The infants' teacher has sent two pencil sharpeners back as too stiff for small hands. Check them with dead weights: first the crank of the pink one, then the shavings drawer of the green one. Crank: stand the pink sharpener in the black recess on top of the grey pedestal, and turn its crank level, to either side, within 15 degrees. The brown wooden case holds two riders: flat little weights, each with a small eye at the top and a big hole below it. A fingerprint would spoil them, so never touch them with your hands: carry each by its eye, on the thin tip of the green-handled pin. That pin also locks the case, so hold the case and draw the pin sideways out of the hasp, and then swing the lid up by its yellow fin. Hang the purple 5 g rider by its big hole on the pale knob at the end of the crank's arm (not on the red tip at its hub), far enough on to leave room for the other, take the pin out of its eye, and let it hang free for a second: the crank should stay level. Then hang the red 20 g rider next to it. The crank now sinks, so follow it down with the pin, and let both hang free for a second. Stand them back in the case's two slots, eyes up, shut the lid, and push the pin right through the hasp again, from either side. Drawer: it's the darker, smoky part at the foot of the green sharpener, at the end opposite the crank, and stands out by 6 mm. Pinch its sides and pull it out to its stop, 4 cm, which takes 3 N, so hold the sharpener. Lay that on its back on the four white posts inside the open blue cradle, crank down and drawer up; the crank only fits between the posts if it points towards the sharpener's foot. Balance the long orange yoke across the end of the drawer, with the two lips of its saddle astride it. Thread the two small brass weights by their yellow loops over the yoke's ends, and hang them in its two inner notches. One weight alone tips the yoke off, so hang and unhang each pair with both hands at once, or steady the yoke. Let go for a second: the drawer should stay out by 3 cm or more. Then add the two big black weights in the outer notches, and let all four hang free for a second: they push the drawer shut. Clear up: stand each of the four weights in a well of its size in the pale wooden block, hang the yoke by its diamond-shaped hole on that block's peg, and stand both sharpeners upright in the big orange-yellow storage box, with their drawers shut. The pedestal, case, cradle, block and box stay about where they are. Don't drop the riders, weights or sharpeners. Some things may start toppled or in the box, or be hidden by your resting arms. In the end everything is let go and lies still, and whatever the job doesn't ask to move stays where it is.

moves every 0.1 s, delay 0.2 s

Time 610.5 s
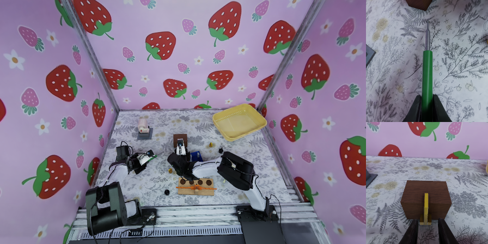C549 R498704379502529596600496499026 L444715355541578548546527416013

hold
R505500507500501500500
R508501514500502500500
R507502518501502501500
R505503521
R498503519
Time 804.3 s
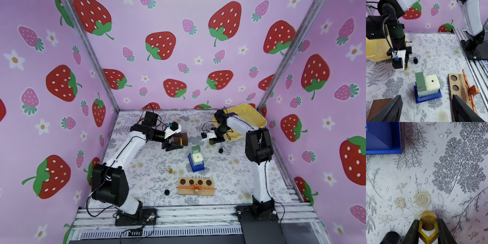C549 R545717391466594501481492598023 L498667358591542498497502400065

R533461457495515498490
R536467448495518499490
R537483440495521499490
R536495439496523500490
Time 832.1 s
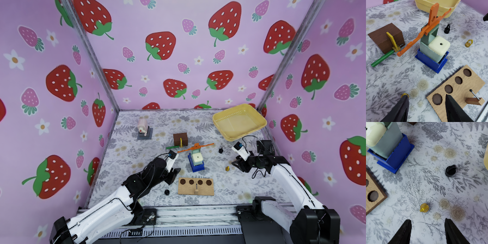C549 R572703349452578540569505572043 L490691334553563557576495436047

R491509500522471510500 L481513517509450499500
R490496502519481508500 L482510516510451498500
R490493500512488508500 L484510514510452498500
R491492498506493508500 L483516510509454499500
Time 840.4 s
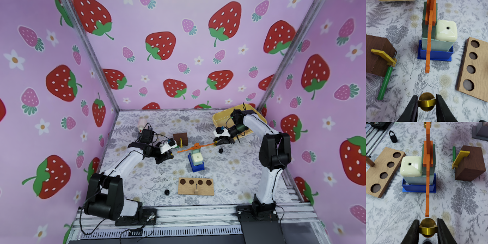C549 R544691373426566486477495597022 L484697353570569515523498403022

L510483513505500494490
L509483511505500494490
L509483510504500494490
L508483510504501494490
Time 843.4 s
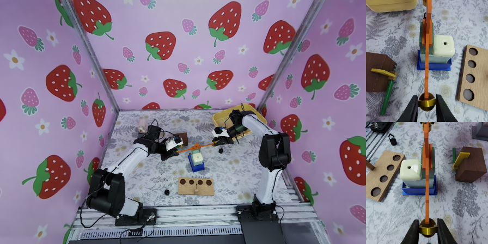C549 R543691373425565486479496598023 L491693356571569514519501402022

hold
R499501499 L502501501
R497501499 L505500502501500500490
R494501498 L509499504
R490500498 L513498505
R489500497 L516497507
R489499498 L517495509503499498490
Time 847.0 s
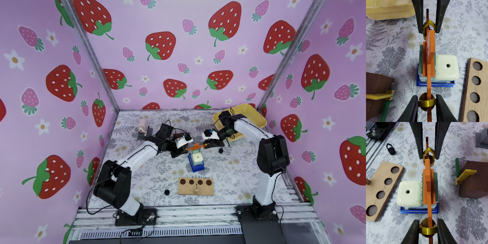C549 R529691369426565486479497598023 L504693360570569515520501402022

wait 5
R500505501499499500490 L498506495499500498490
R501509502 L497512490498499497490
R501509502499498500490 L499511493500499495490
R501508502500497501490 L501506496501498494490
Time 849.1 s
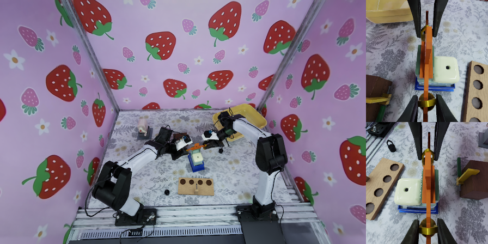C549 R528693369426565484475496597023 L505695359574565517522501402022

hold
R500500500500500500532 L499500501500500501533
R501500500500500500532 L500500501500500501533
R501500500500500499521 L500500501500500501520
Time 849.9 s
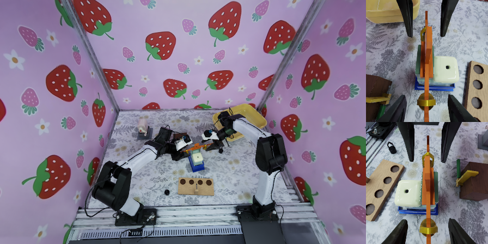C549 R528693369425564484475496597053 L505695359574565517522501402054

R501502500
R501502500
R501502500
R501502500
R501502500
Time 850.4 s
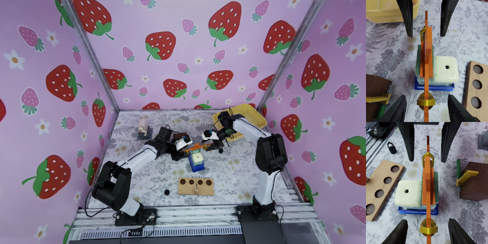C549 R528693369425564484475496597053 L505695359574565517522501402054

R501502500
hold
hold
hold
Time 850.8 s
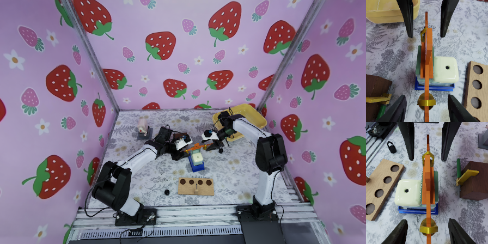C549 R528693369426565484475496597053 L505695359574565517522501402054

hold
R504498502500501500500 L497497502500499500500
R507496504 L495492504
R512491505 L491485503501499499500
R514485505 L487479502
R514481503 L484481494
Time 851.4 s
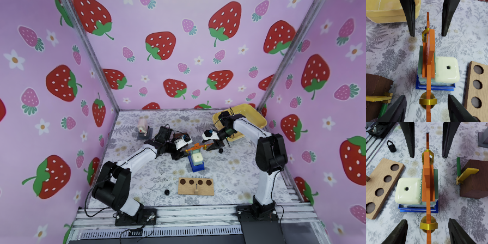C549 R529693370426565484476496597053 L504694360574565518523501403054

R514481501 L483482488499501500500
R510485498 L489487485499503499500
R506490495 L494490486499504499500
R502495494 L499493489499504498500
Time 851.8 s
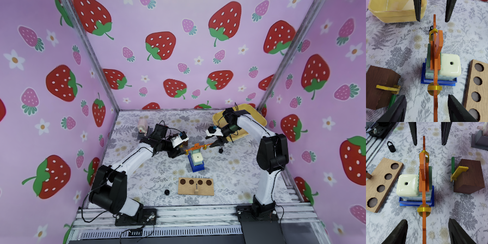C549 R534687372425565486477494597053 L499690361572566520525502403054

R501497496 L500493492500503497500
R500497498 L501492495501502497500
R500497499 L501492496501502497500
R500497499 L501492496501502497500
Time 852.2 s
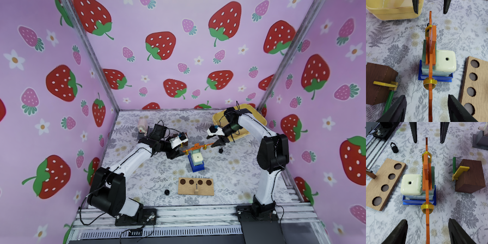C549 R535686371426565484476496597053 L498690359572567518524501403054

R500497500 L501492496501502497500
R500497500 L501493496501502497500
R500497500 L501496497
L500499498
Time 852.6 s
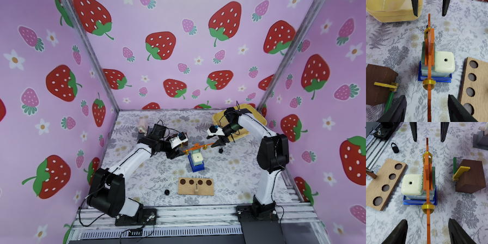C549 R535686371426565484476496597053 L498688358573566518523501403054

L500502499
L499502499
L499503499
L499503499
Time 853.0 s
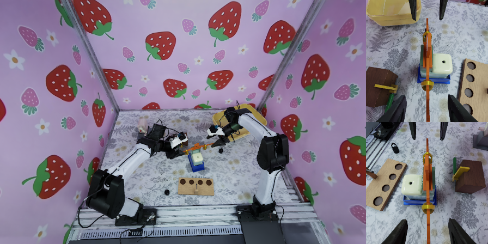C549 R535686371426565484476496597053 L498687358575564518522501402054

L499503499
L500503499
L500503499
L500502499
L500502499
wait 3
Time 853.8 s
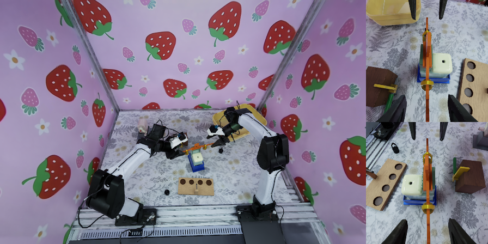C549 R535686371426565484476496597053 L498687358574564517522501402054

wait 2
R502486500502501501493 L502498493499500502493
R504473500505503501493 L504496485498500503493
R512462503505509500495 L497495468495498506500
R518455505503514499500 L490497453491495509500
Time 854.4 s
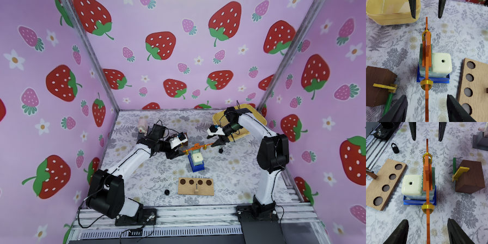C549 R535685371426565485476496597049 L498687357574565517521501402049

R528464507500523498500 L479498442489491513500
R535479507496529497500 L473500437488488515500
R540502507494534498500 L465510436488486517500
R541517510496537499500 L459520437488484519500
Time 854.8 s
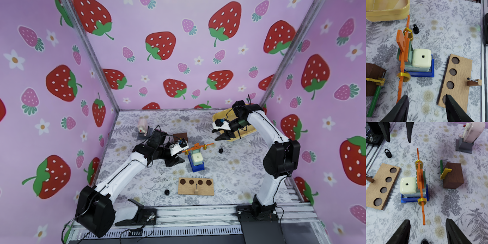C549 R542672374424565500491490599046 L497683342571569515522499402047

R539537511498537500500 L454536444489483520500
R536546514501535501500 L452545451490482520500
R530557517504530502500 L454556463493482517500
R526563520506527502500 L458560472496483515500
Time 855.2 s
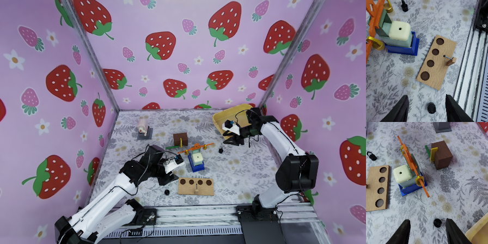C549 R556679371429568520525498597046 L487686320560578516530497405047

R519568519506520501500 L466560485498484512500
R515569518505516501500 L472556493500485510500
R510544525508511501500 L484535503502488506500
R507526528509508500500 L494515509504491501500
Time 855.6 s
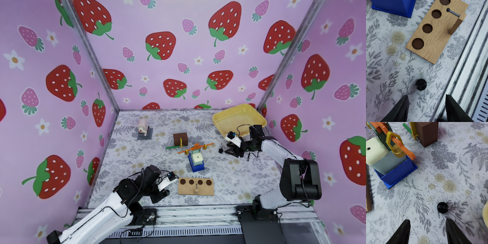C549 R564702370435569533548503588046 L475705308547586518541497409047

R505505526510505500500 L501499513505493498500
R503500518508503500500 L502496511504495498500
R502502510504502500500 L500498508503496500500
R502504506502502500500 L499499507502496501500
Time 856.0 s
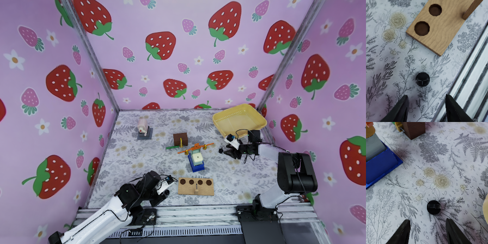C549 R565710375437567540553499585046 L473711308544587521546498411047

R502504505 L498499506502497501500
R502504504 L499500505502497501500
R501505503 L499500503
R501504501 L499500502
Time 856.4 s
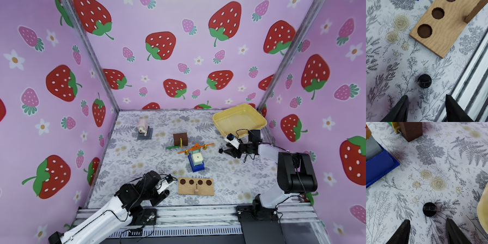C549 R566710377437565542554497584046 L473711309544587523548499412047

R501504499
R500502499
hold
hold
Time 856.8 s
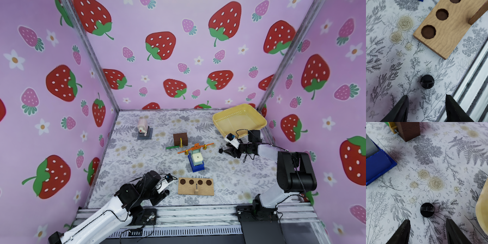C549 R566711377438565544555496584046 L473711310543586525550500413047

hold
R494503499500498500500 L500507499498501502500
R488505498500497500500 L500513498496500504500
R485511501 L502520500496500504500
R482515504 L504523502
R485516508 L508521506501498499500
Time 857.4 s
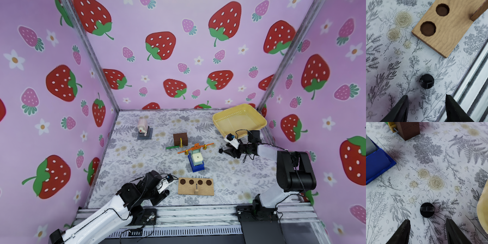C549 R565712377438566543555497584046 L473713309541588523550499413047

R489515511502501500500 L511516509503498497500
R493508511503501500500 L512507511505498495500
R495504509503501500500 L511501511505498494500
R496500507503501500500 L509497509505499495500
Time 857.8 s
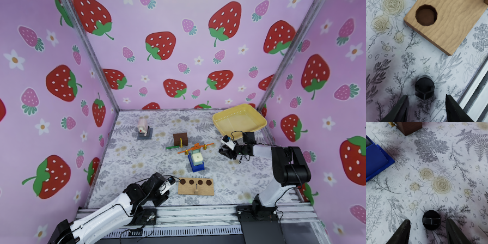C549 R562718378438566542554498584046 L473721309539590521550498413047

R496498504 L506497506503500497500
R496499502502499500493 L503497503502500498493
R495499500501499500493 L501499502501500499493
R495499500501498500486 L500499501501500500486
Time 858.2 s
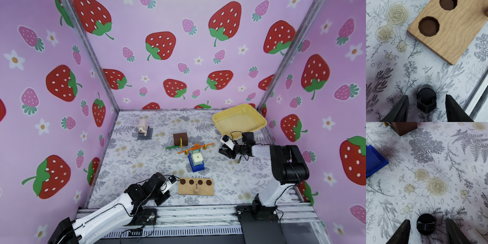C549 R562719380439565544556496583045 L476721312542587524551500414046

R495499499500498500486 L500499501501500500486
R496499500500499500486 L500500501500500500486
R498499500500499500486 L500500500500500500486
R499499500500499500486 L500500500500500499486
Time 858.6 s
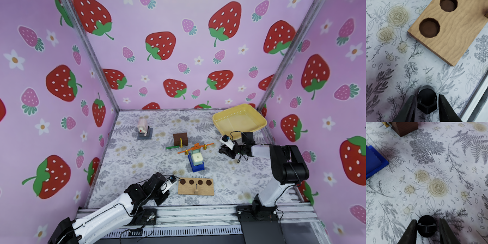C549 R561719380438565544555496583026 L476721312542587525551500414027

R500500501500500500487 L500500500500500500487
R500500501500500500493 L500500500500500500493
R500499501500500500493 L500500500500500500493
R500500501500500500493 L500500500500500500493
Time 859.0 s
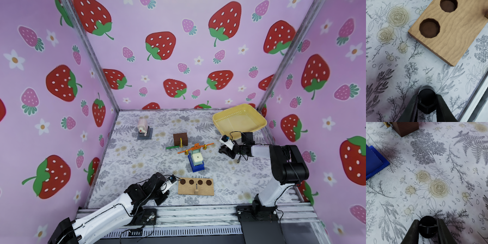C549 R561719380438565544555496583023 L476721312542587525551500414022

R500500501
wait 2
R504486506503501500490 L503487503503500497490
R508472511507502500490 L506475506505500494490
R512463510507501500490 L502466506504499495490
R513454507508500500490 L498459507503498496490
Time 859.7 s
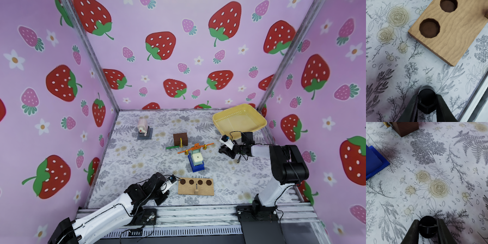C549 R561719380438566543555496583023 L476721312542587525551500414022

R515449502507496500490 L495459512501500499490
R514449494506491500490 L492465514497504503490
R509456488501482501490 L496467529497511504490
R503463484497474502490 L502465542499517502490
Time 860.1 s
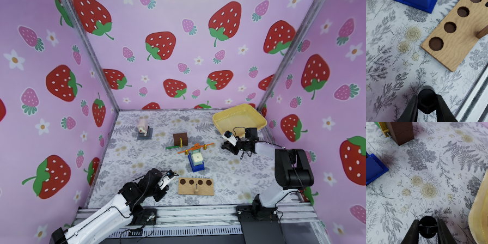C549 R565709383440565546555492583023 L475710316544584531555502416022

R490463481497465502490 L509463556500522500490
R479465476495459502490 L515462563502526498490
R474468472495457502490 L520463562503526496490
R472469471495457503490 L522466556504525495490
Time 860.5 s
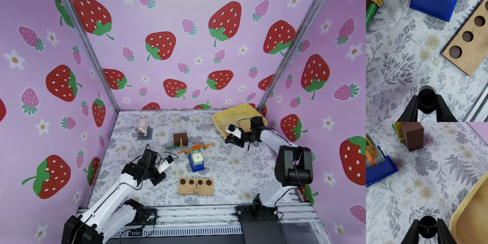C549 R566696385433566533535489593023 L472702332540589523550500413022

R470480470495461504490 L528472538503522495490
R470489469493466504490 L534478524501519496490
R470496470494474504490 L532489508499513497490
R471497474495481504490 L530497501497509498490
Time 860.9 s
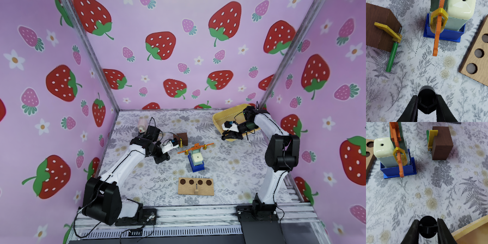C549 R558690384427569504495489599023 L478694353544588517533502406022

R474497474495489504490 L521500497496505498490
R477497476494494504490 L515499499497502497490
R484498481494498503490 L510495501498500497490
R488497485495500503490 L508492501499500497490
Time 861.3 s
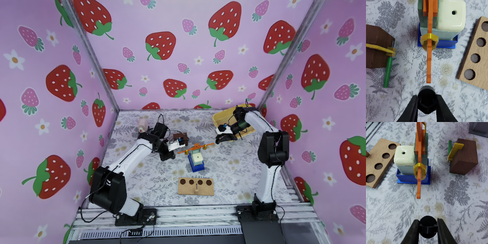C549 R548692378428568487475492596023 L484695354544589511524501403022

R493493491497501503490 L508492501500500497490
R496490493497502503490 L507492502500500497490
R497489493497502503490 L507492502500500497490
R497489492497502503490 L506492502500500497490
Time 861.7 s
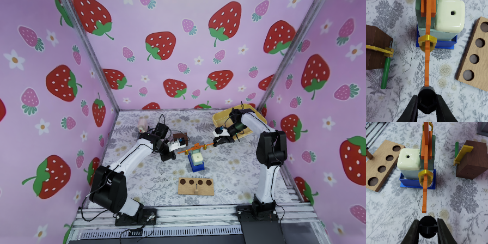C549 R545694376429568484472494596023 L485696353544589511524500403022

R497489492497501504490 L506493502500501497490
R497489492497501504490 L504496501
R497489492498501503490 L503498499
R498490493498501503490 L502500498
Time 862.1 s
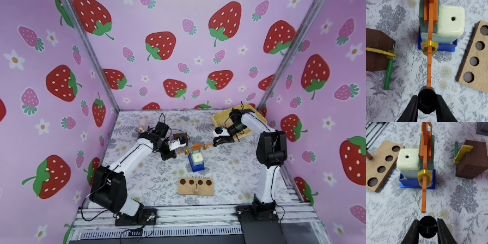C549 R545694376428568484473495596023 L486694354545588512524501403022

R499491495 L501500498
R499494497
R500498499
hold
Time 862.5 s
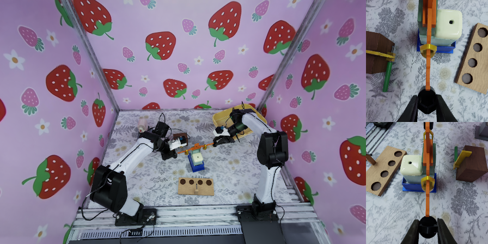C549 R544692374426566483474495596023 L487694354547588511524499403022

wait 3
R497500500500499499490 L502499501
R494500499500498499490 L505498502500500499490
R494500499 L508498503
R495499500 L509498503
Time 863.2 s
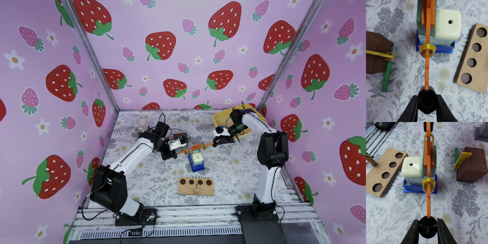C549 R544691373426565483474496597023 L487694354547588510523499403022

R498500502 L506499503
R499500503 L503499503
R500500503 L501499502
R500500503 L501499502
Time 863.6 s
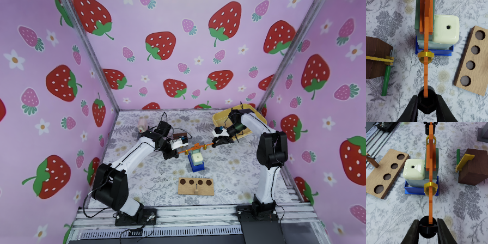C549 R543691372426565481473497596023 L489693354547588510522499402022

R500500503 L501499502
R500501502 L501499502
R500502501 L501499502
R500503500 L501499502
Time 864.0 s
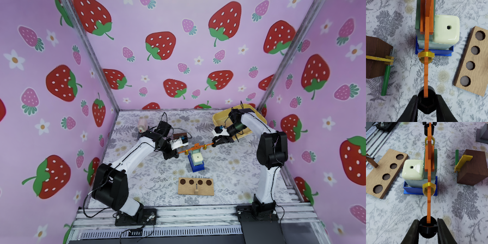C549 R542690373426565482473496596023 L489693354547588510523498403022

R500503500 L501499502
R500503500
R501503500
R501503500
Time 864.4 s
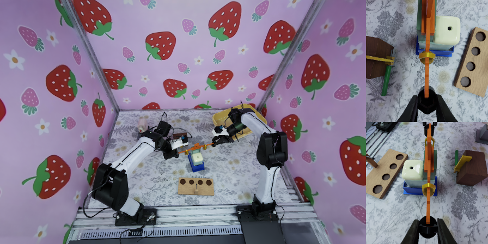C549 R542690373426565482473495596023 L489693355548587510523498403022

R501503500
R501503500
R499503497 L501501501
R497502495 L503501502
R493502495 L506501503
R490502496 L509500504
R489501498 L510500504
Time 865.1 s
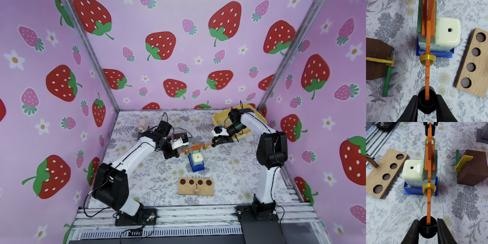C549 R542690373427566481472496596023 L490693355548587510523499403022

R488500500502500501490 L511500504
R491500499 L508501503
R492499499 L506501503
R495499499 L502501503
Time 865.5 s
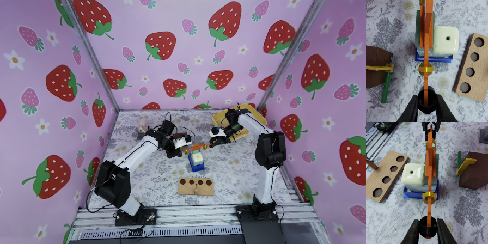C549 R538691372427566480471497596023 L494693356549587509522498402022

R497498499 L499501504
R499497499 L497502503501498501490
R500497499 L497502503
R499496500 L497502503
